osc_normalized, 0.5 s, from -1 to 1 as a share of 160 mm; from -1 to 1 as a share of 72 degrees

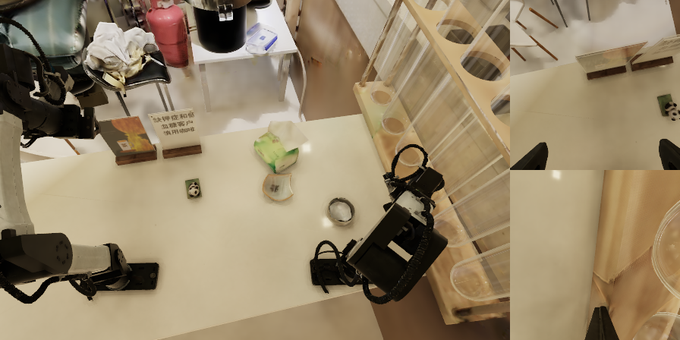R 157 -511 37, 19 -47 -87, 18 -85 50, 0. L 273 358 304, 47 1 -88, 0 -100 -1, 94. Camera -160 -30 841, 51 -3 -86, -3 -100 2

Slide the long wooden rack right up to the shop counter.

[-0.017, -0.132, 0.016, 0.051, 0.011, 0.049, 1.00, 0.000, 0.000, 0.000, 0.000, 0.000, 0.000, -1.00]
